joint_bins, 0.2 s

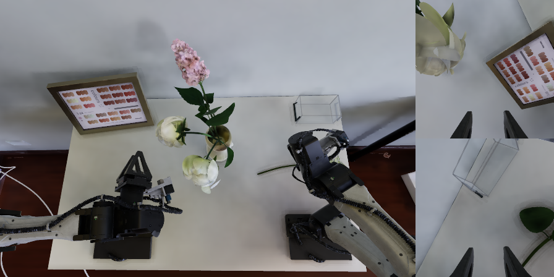R joints 30 51 32 -36 25 81, 239 -253 127, 66 -11 -74, -67 -55 -51, 35. L joints -86 32 26 -48 -82 73, 174 220 226, 99 -1 -11, -8 60 -80, 35. Camera -4 -2 910, 32 4 -95, 0 -100 -4

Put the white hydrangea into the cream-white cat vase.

120 139 136 111 121 148 98 128 128 128 128 128 128 98
